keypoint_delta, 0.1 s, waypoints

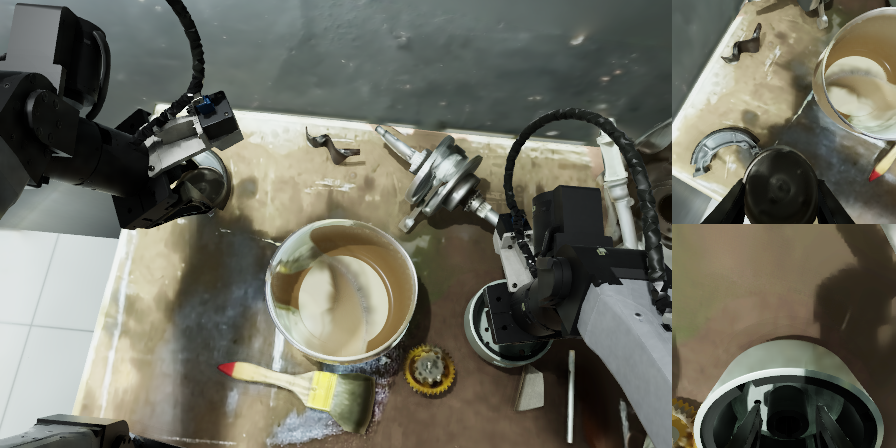R 217 661 128, -1 100 7, 99 0 12, 40. L -152 522 245, 45 87 18, 38 0 -93, 48. Camera 700, 0 93 36, 100 0 0

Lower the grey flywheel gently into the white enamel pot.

R499491497540499502462499493 L500501501484499539518499456
